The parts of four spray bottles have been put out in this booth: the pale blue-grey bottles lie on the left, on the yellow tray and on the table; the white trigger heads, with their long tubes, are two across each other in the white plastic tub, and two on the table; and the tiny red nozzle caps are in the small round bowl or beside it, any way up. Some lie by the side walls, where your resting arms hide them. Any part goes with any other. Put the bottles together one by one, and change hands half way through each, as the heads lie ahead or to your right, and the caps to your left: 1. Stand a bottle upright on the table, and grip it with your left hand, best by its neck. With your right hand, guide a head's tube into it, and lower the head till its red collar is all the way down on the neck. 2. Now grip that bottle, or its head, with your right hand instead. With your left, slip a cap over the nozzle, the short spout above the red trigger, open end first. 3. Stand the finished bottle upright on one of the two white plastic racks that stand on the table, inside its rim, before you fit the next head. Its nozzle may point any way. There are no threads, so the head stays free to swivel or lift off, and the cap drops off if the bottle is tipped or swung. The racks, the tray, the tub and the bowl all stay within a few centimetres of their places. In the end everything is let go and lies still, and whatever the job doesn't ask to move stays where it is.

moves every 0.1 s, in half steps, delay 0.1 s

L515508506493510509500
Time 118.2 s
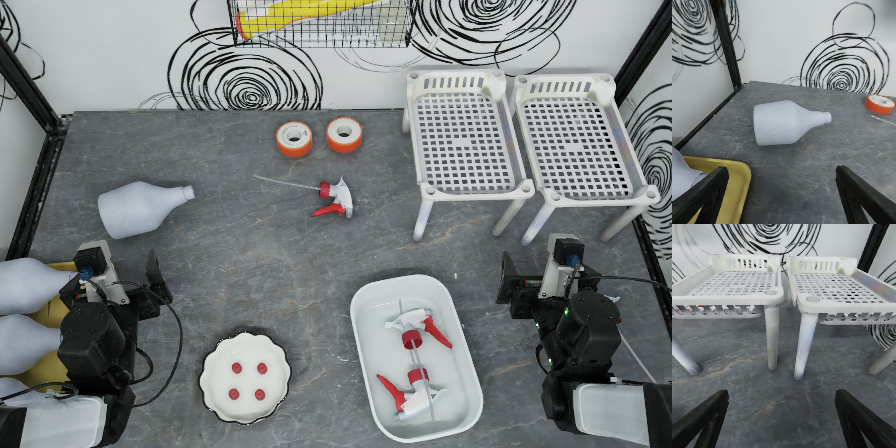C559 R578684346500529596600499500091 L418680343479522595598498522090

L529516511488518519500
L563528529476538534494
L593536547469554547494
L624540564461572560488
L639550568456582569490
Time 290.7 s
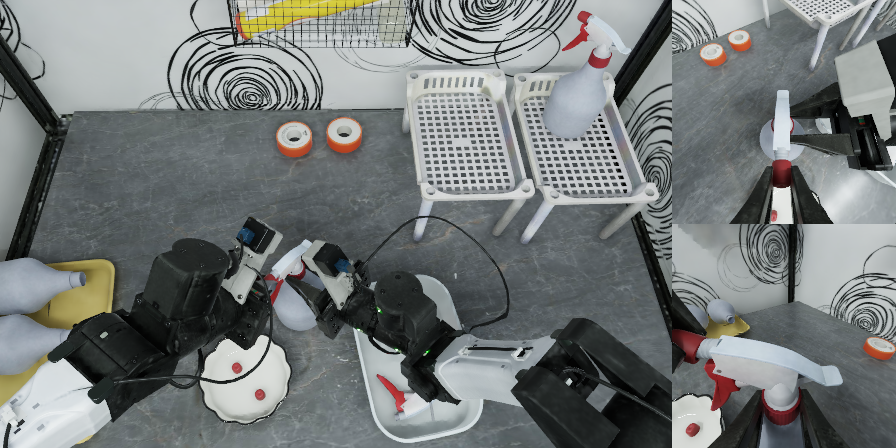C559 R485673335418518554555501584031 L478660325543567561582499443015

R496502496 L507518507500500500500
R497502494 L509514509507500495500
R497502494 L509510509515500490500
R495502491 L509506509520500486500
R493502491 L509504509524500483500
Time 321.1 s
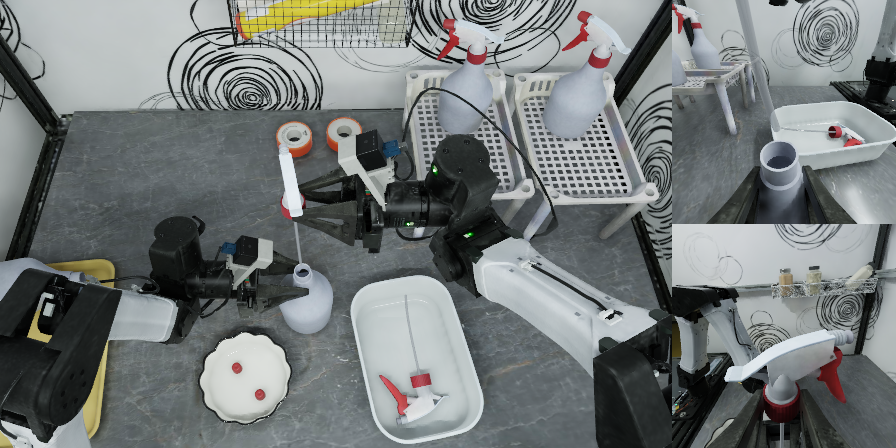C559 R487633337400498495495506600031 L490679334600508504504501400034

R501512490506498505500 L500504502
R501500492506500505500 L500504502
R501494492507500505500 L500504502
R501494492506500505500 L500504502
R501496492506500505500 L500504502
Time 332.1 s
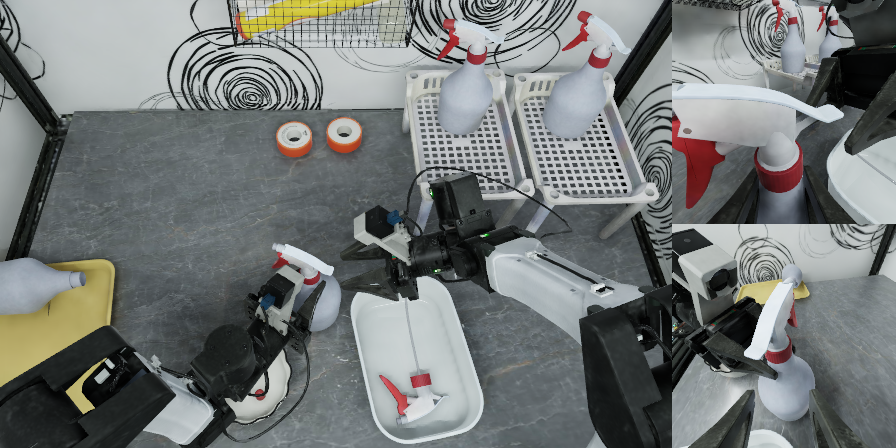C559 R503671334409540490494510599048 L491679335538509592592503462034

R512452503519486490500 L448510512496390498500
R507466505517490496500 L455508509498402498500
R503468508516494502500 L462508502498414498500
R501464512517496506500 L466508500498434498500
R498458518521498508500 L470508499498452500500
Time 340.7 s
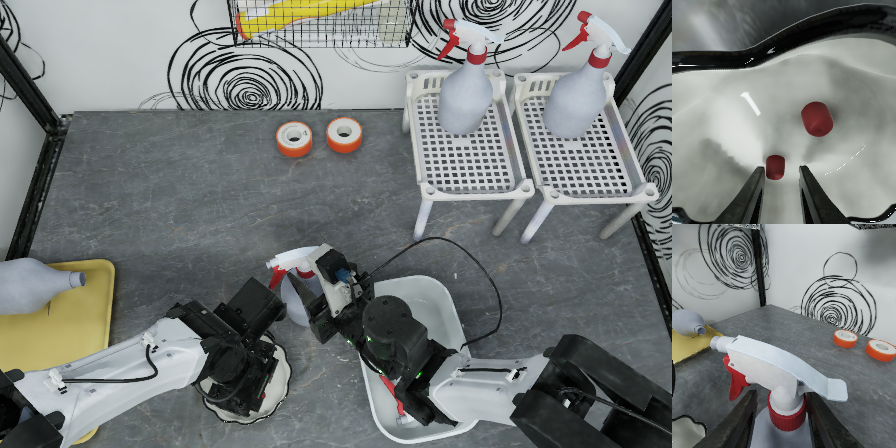C559 R488672336432516572573501568040 L471707298518598495533499594027

R500500500500500500488 L498506496498500502488
R500498500500500500488 L500502498500500500488
R500498500500500500488 L500500500500500500489
R500498500500500500488 L500500500500500500491
R500498500500500500494 L500500500500500500495
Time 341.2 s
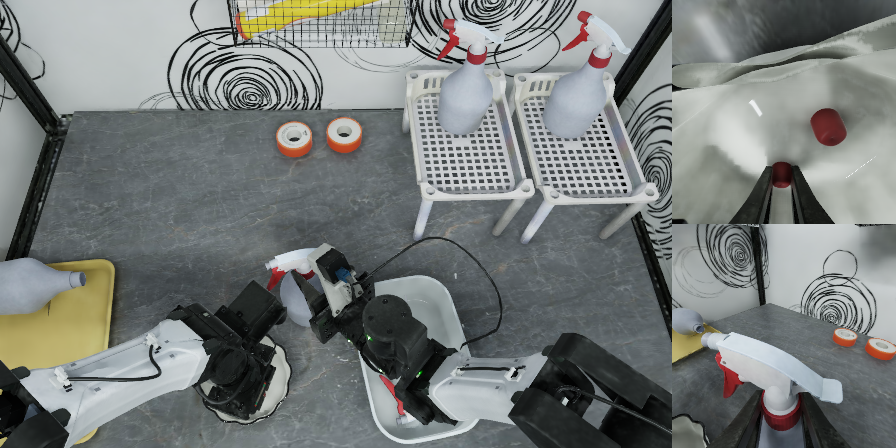C559 R488673336433517572573501568032 L471708297518598494533500594016

R500498500500500500494 L500500500500500500495
R500498500500500500494 L495488493498500502495
R500498500500500500504 L489476487496500504504
L491458491
L494446495
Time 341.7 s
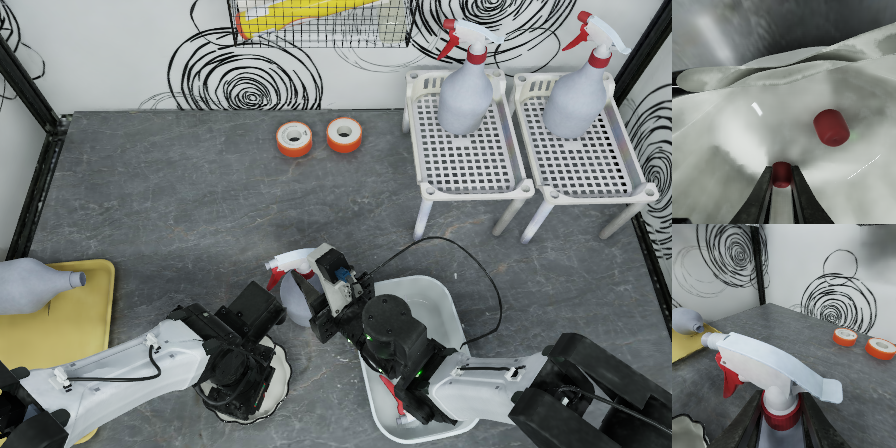C559 R488673336433517572573501568032 L470707296516598492533502594016

L502440504
L504444504502500498500
L498454500
L498462498
L500464500
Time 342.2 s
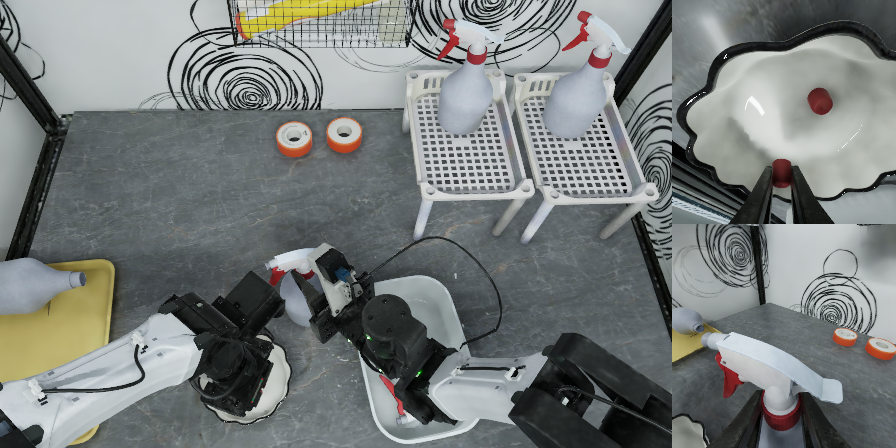C559 R488673336433517572573501568032 L471700297516598492533502594016

L502464502502500498500
L504462504
L503460506504500496500
L504464504
L502472504
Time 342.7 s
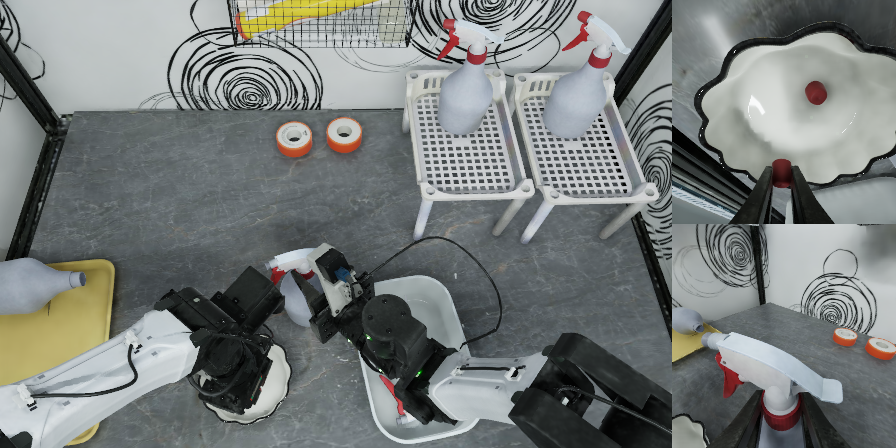C559 R488673336433517572573501568032 L471697297517598492533502594016

L502476502
L502478502
L502478504
L502478504
L502482504
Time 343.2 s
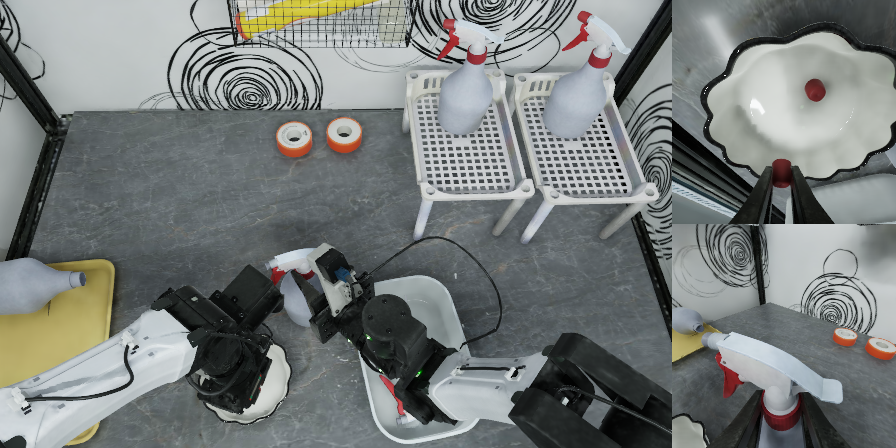C559 R488673336433517572573501568032 L471695297517598493533501594016

L502490502
hold
hold
hold
hold
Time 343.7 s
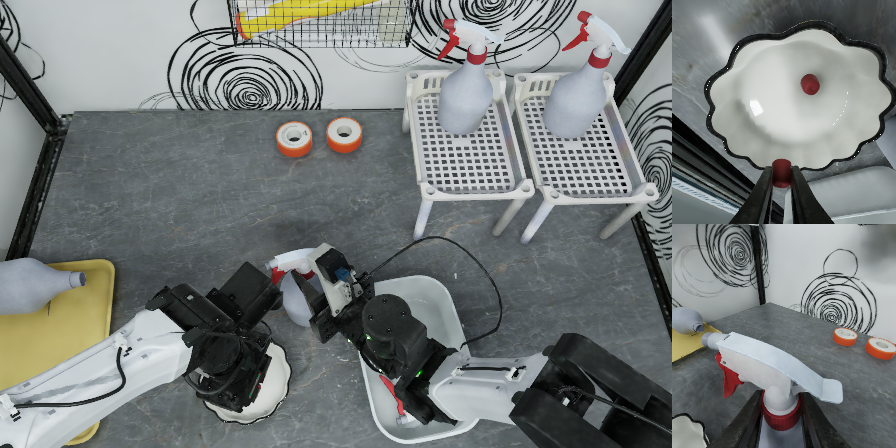C559 R488673336433517572573501568032 L471694297517598493533500594016

R494500495500492500500 L497496506508510503500
R491500491500484500500 L495492511515520506500
R491502489500474500500 L496478520529540509500
R491504487500466500500 L497464530543558513500
R491508487498458500500 L499448540558576517500
R492512483498452500500 L501440546568588520500
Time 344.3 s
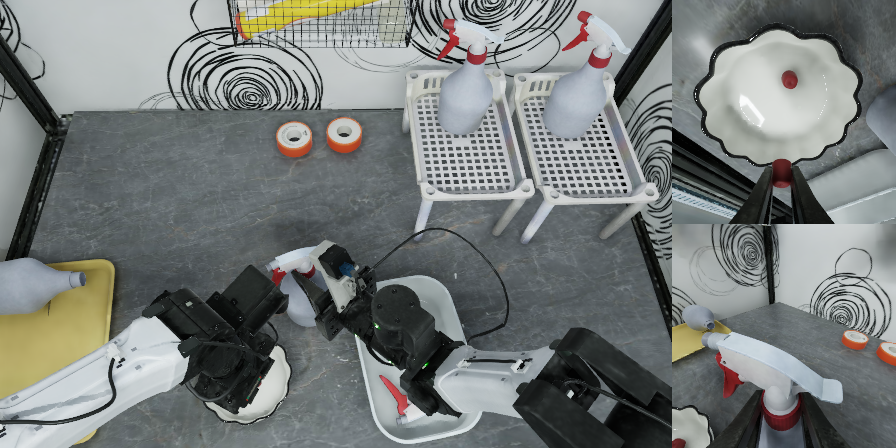C559 R488673336422517561562502579032 L472688300514599509559484579016

R490512483498450500500 L502436551572594522500
R488514483498448498500 L506434557576596523500
R486512484498452498500 L508436557578598523500
R487514487498456498500 L510438553580600525500
R489516487496466498500 L512438552582600525500
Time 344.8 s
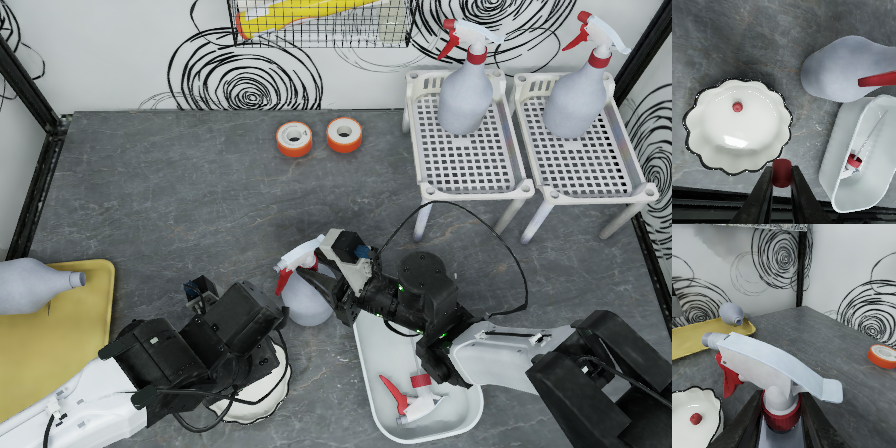C559 R488670337410515541542502591032 L472676305519590538591468529016

R491518487496474498500 L516434552584602524500
R491522487496484496500 L518432552584598522500
R493524489496490496500 L520428553582596519500
R495526493496494496500 L524432557575584516500
R496524498496496498500 L528438557567576514500
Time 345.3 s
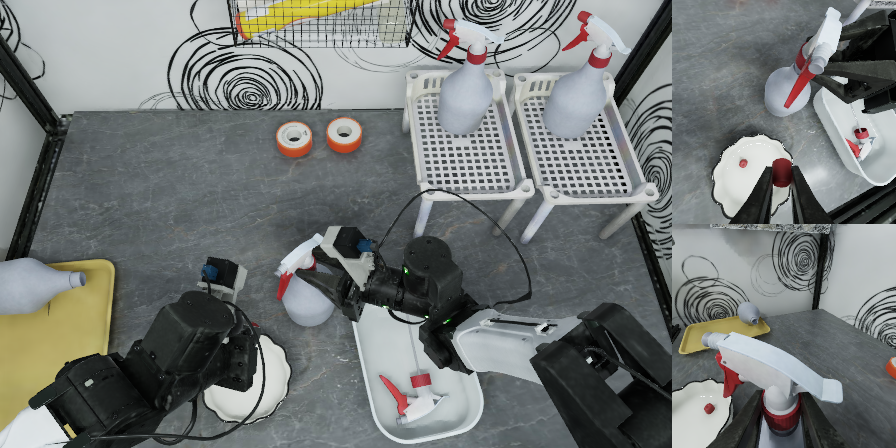C559 R488670335407515532533502594032 L472665312538572558591482463016

R496524498 L536454552551558510500
R498520500 L541466549540544506500
R498508500 L540480539528530501500
L534482534520518498500
L525474529519510494500
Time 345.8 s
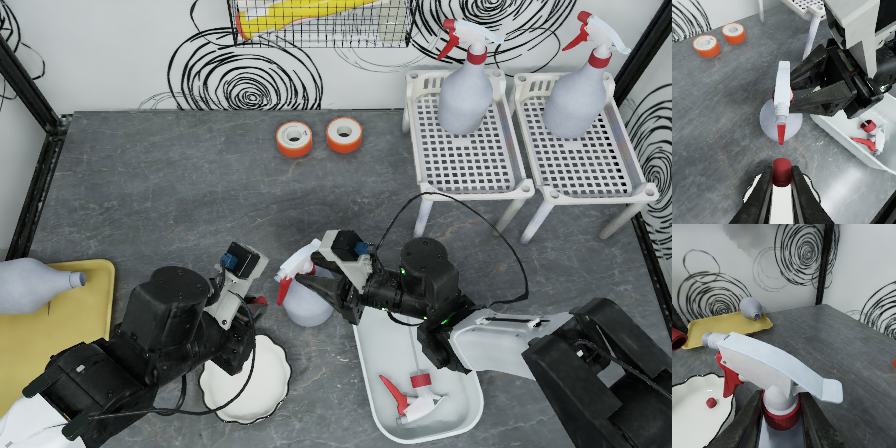C559 R487673335406517531532503595032 L475662318547565559580496440016

L521472525515506492500
L520472522515504492500
L518472522513504491500
L518472520513504491500
L516472520513504491500
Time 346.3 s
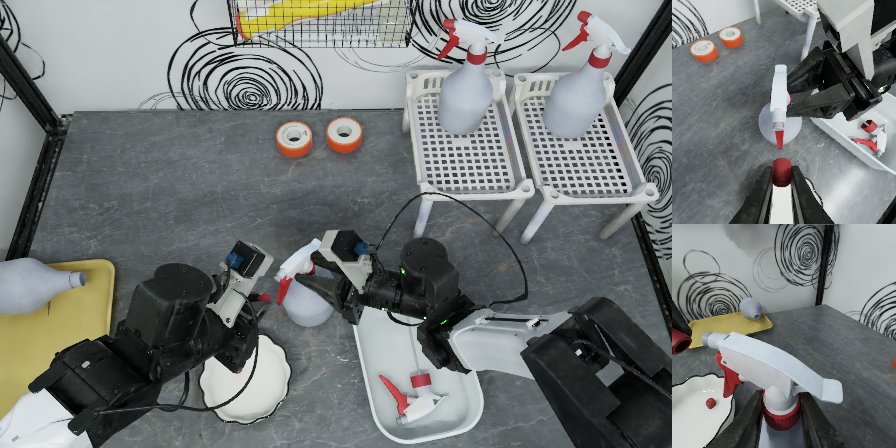C559 R487673335406517531532503595032 L476662319548565559579497439016

L514476520513502493500
L510480515511502493500
L507486511507500495500
L503492506
hold
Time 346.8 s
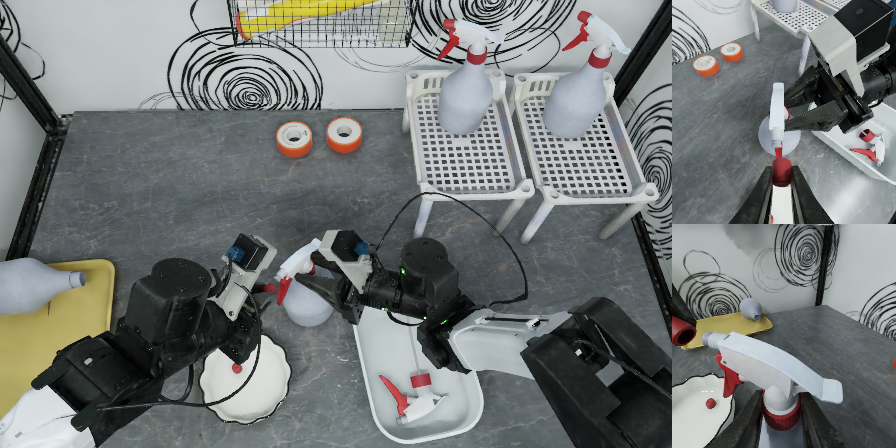C559 R487672335406517531532503595032 L478659321551560562578497438016

hold
hold
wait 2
L499500506
L498498514496500502500
L504498517
